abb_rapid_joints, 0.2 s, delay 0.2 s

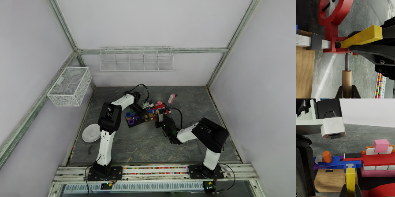R joints 46 106 35 53 20 10, 360 -24 96, 87 39 -29, 39 -92 -6, 9. L joints -21 129 100 -66 49 34, 339 39 83, -33 -69 -64, -65 -33 69, 12. Camera -114 58 871, 64 -2 -77, -2 -100 1
T_ROB_R: MoveAbsJ [46.1,106.4,35.4,53.4,20.4,10.3], vmax, fine, tool0;
T_ROB_R: g_MoveTo 9.3;
T_ROB_L: MoveAbsJ [-20.9,128.9,99.7,-65.7,49.4,34.1], vmax, fine, tool0;
T_ROB_L: g_MoveTo 11.8;

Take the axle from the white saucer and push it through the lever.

T_ROB_R: MoveAbsJ [46.1,106.4,35.4,53.4,20.7,10.3], vmax, fine, tool0;
T_ROB_R: g_MoveTo 0.0;
T_ROB_L: MoveAbsJ [-21.7,130.7,102.4,-66.3,49.5,33.2], vmax, fine, tool0;
T_ROB_L: g_MoveTo 0.6;
